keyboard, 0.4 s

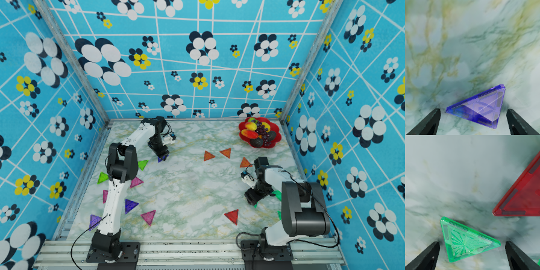R 256 884 336, 0 100 -2, 84 1 55, 77. L -242 883 584, -1 100 -2, 68 -1 -74, 78. Camera 898, 0 77 64, 100 0 0

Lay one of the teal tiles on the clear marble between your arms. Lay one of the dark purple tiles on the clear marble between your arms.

R> x28 L> x28
